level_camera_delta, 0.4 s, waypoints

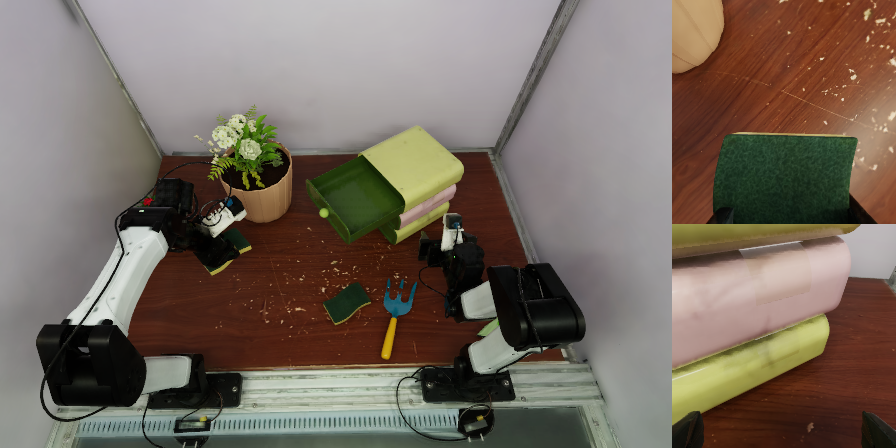R 272 827 519, -2 34 94, 100 -4 3, 89. L -257 742 434, 35 88 32, 68 -1 -73, 51. Camera 920, -1 83 56, 100 1 0

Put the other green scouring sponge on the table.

R500500500 L501604496505504497490
